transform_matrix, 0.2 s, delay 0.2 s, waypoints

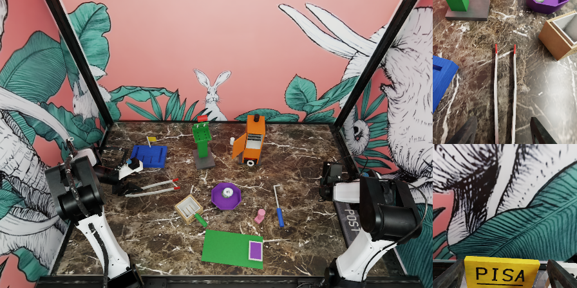R 278 -509 120, -5 -99 -13, -100 4 9, 91. L 353 352 70, 17 -71 -68, -97 -26 3, 59. Camera -129 65 887, 64 -1 -77, 0 -100 2
right matrix: 0.088 -0.995 -0.047 0.278 -0.133 0.035 -0.991 -0.509 0.987 0.093 -0.129 0.120; gripper: 0.091
left matrix: 0.195 -0.966 0.171 0.353 -0.652 -0.258 -0.713 0.352 0.733 0.028 -0.680 0.070; gripper: 0.059

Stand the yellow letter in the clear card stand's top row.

right matrix: 0.090 -0.995 -0.032 0.283 -0.144 0.019 -0.989 -0.484 0.986 0.093 -0.141 0.169
left matrix: 0.202 -0.966 0.164 0.353 -0.647 -0.257 -0.718 0.351 0.735 0.039 -0.677 0.070; gripper: 0.060
